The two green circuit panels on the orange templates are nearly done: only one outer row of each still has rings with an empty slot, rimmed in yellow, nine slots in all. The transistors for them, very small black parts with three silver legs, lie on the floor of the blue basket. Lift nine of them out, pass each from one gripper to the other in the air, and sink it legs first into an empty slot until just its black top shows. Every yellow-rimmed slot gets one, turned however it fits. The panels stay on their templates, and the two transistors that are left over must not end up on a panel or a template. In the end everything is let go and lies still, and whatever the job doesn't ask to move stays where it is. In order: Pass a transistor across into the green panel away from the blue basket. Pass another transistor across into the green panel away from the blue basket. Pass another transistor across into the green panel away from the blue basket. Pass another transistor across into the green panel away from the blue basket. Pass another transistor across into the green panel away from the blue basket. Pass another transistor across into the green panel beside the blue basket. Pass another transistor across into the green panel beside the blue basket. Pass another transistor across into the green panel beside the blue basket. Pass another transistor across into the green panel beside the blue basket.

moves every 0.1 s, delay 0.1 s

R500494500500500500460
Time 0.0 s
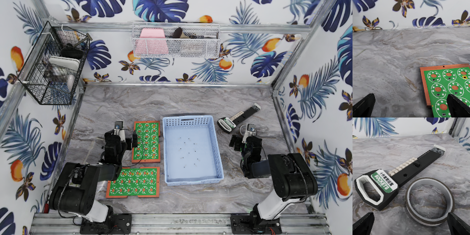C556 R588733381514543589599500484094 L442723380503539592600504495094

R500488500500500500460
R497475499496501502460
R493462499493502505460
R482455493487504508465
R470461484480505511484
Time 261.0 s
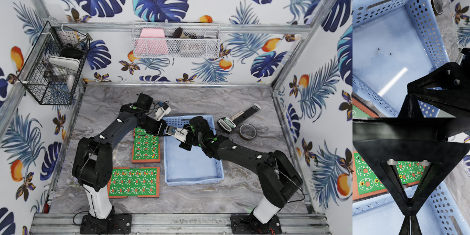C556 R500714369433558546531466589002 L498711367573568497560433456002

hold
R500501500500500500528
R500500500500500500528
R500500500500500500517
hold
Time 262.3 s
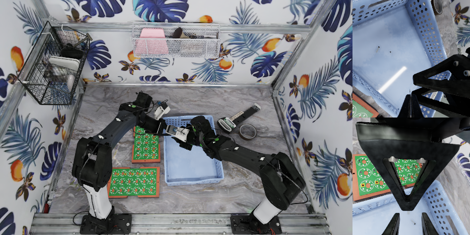C556 R500710369432556547531464588029 L497709366572569496562432461002

R512504494497500498500 L481500496484481512500
R512504495497499498500 L480500496483479513500
R513504496497500498500 L480502494483478514500
R515504497497500499500 L480501493484477514500
R515505497497500499500 L480500493485477514500
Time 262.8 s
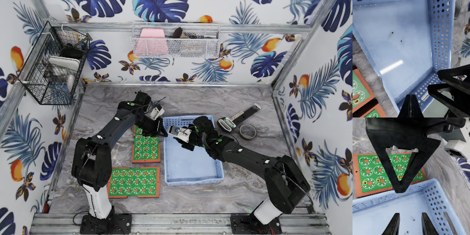C556 R503709367432556547531463588029 L492711365564577494576436490002

R515505497497499499500 L481499492486476514500
R514505498497499499500 L482499491487476514500
R513505497497499499500 L483499490488475514500
R513505497497499499500 L483501489488475514500
R513505497497499498500 L484504486487475514500
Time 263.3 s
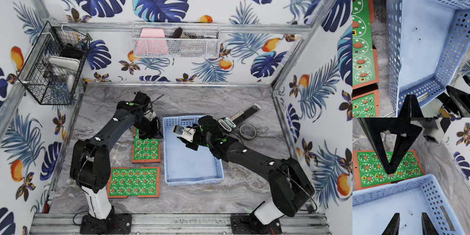C556 R507708368432556547531464588029 L488712363556583497582446519002

R514505498497499499500 L484508485487475515500
R514505497497499499500 L484510484487474515500
R514506497497499499500 L484509485488474515500
R513506497497499499500 L484508485489473515500
R513506497497499499500 L483508486490472515500
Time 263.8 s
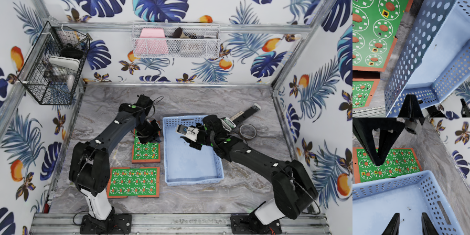C556 R511708368432556547531463588029 L485715360544590497578464551002

R514506497496499499500 L483509486491472515500
R514506497496499499500 L483509486491472515500
R513506497496500499500 L484509487492472515500
R513506496497499499500 L484510487493471515500
R513507496497499499500 L484510487493471516500
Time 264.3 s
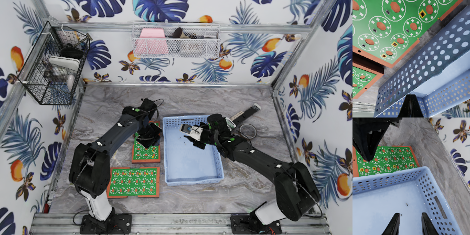C556 R514707368432556548531463588029 L483719357533595497562481576002

R514506497497499499500 L483510488494471516500
R513506497496499499500 L483510489495471516500
R513506497496499499500 L483513489496470516500
R513507497496499499500 L483514489496470516500
R513507496496499499500 L484515491497470516500
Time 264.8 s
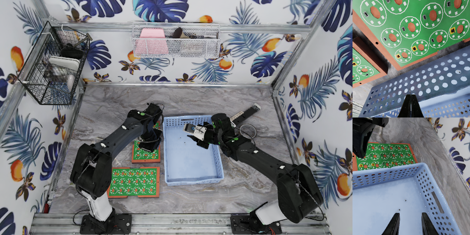C556 R518707369432556548531463588029 L482722354520598499537494593002

R513507496496499499500 L485515493498470516500
R513506496496499499500 L485518494498474515500
R513506496497499499500 L486520495498478514500
R512507496497499499500 L486521496498485512500
R511507496496499500500 L487519496499490510500
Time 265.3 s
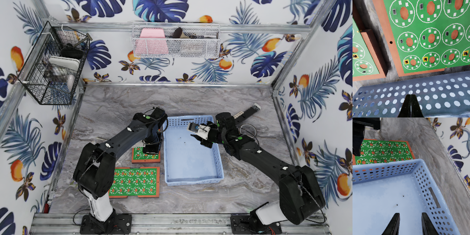C556 R522706370432556548531463587029 L481727354511599501511498599002

R510507496496499500500 L487516495499494508500
R510507496496499500500 L488516495500496507500
R510507495496499499500 L489516495499497507500
R509507495496499499500 L489515495499498507500
R508507495496499500500 L489513495499499507500
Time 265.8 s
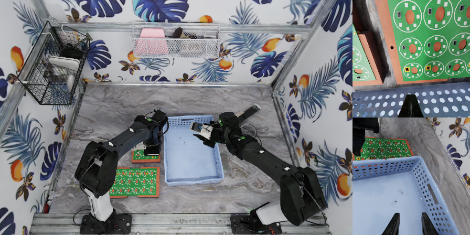C556 R525707370432556548531463587029 L481730354510600501507499600002

R508507496496499500500 L489512494499499507500
R507507496496499500500 L488510494499499507500
R506506496496499500500 L489509494499499507500
R504506495496499500500 L488508494499499507500
R504506495496499500500 L488508493499499507500
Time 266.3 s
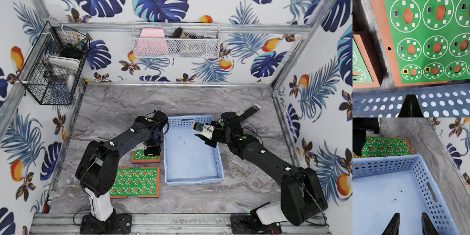C556 R526707370432556548531463588029 L481731354510599502507498600002

R504506495497499500500 L488508493499499507500
R504506496497499499500 L488508493498499507500
R504506496497500499500 L488507494499499507500
R504506496496500500500 L488507493499499507500
R504506496496500500500 L488507493499499507500
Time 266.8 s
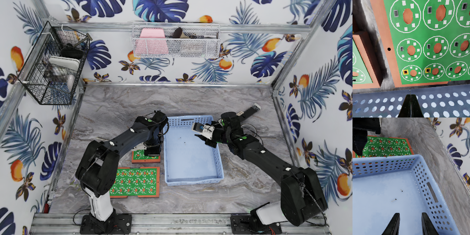C556 R526707370432556547531463588029 L481732354510600502507498600002

R504506496496500500500 L488507493499499507500
R504506496496500500500 L488506493499499507500
R504506496496500500500 L488506494499499507500
R504506496496500500500 L488506494499499507500
R503505496497500500500 L488506493499499507500
R502504497 L488506493499499507500
R501502498 L488506493499499507500
L488506493499499507500
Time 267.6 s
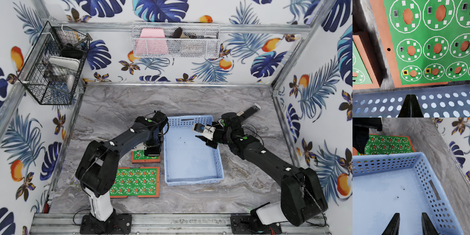C556 R527708369432557546530465589029 L481732354510600502507498600002

L488506493498499507500
L490505494499499506500
L493502496499499505500
L494502496499499504500
L495502496499499503500
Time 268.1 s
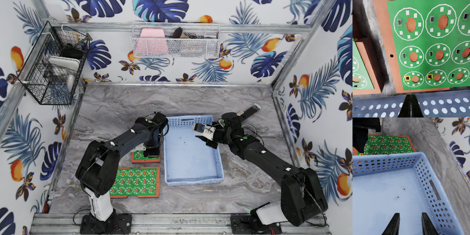C556 R527708369432557546530465589029 L479733354506600502506498600002

L495502496498499503500
L496502496498500503500
L496502496498500503500
L495504497499500503500
L494506499499500504500
L494507499499500504500
L495508498498500504500
L496508498498500504500
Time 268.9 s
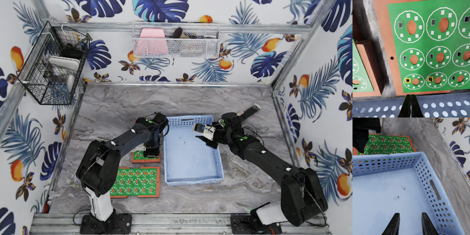C556 R527708369432557546530465589029 L478734353504600501506499600002

L496507498498500503500
L496505498499500503500
L497503498
L497502498
L497502498
L497502498
L497502498
L496502498
L497502498
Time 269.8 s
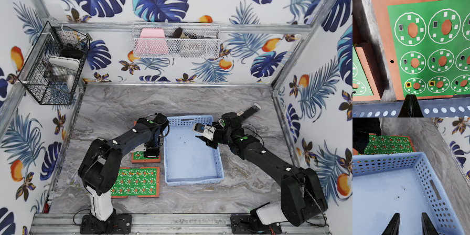C556 R527708369432557546531466589029 L478735353503600500506499600002

L497502498
L498502498
L498502498
L498502498
L498502498
L498502498
L498502498
L498501498
L499501499
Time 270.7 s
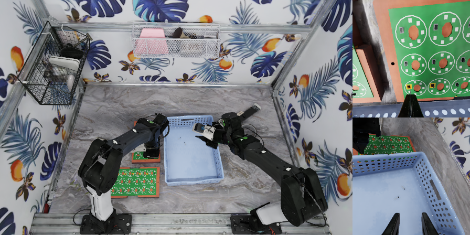C556 R527708369432557546531466589029 L477735353502600500506500600002

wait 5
L499502499499500501500
L499505498498500501500
L499505498
L499503498
hold
L500501499
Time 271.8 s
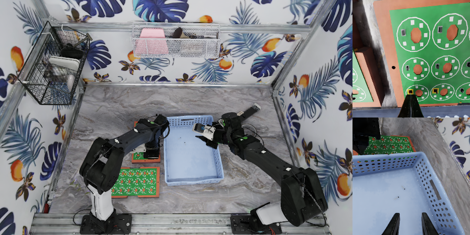C556 R527708369432557546531466589029 L477737353500600498506502600002

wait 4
L500502500
L501504501
L501505501
L501505501
L501504501
L501502501
hold
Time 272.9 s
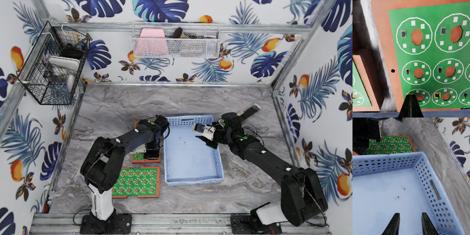C556 R527708369432557546531466589029 L477739353500600498506502600002

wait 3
L501501500501500499529
L501500500501500499529
L500500500500500499517
L501499502
L501499503
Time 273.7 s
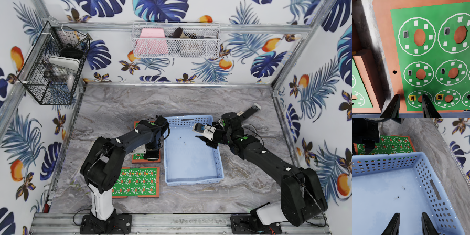C556 R527708369432557546531466589029 L477739352500600497506503600029

L501499503
L501487503
L501475503
L497460503
L492447504
L479444503
L467446502
L458454501
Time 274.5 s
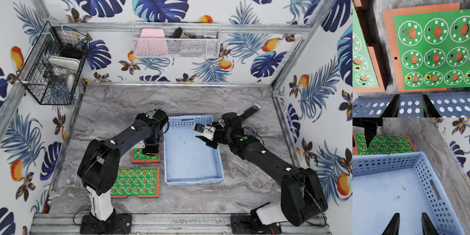C556 R527708369432557546531466589029 L474726354501600499505501600029

L457460499
L467468498500503499500
L477473498501504499500
L486478499502504499500
L489480500502503498500
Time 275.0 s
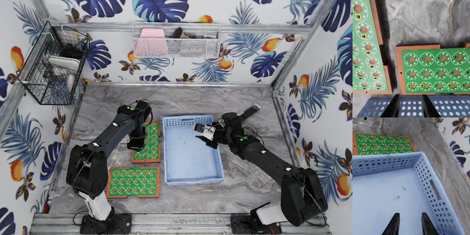C556 R527708369432557546531466589029 L462719354500600496504504600029

L492482501503502498500
L491481502503501498500
L492480502503501498500
L492481503503501498500
L493482502504501498500
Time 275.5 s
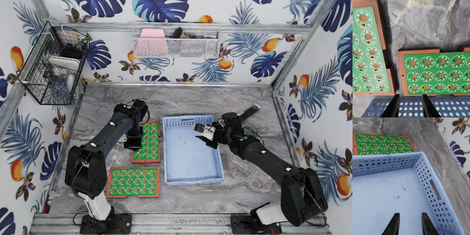C556 R527708369432557546531466589029 L459717355499600495505505600029

L494482501504501498500
L495483501504501498500
L496484501503501498500
L497485501503501498500
L497486502503501498500
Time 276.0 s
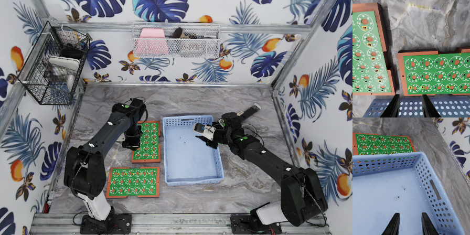C556 R527708369432557546531466589029 L458716355499600496506504600029

L497486502503500498500
L498486502503500498500
L498486502504500498500
L498486502504500498500
L498486502504500498500
L498486502504500498500
L498486502504500498500
L498486502504500498500
L498487502503500498500
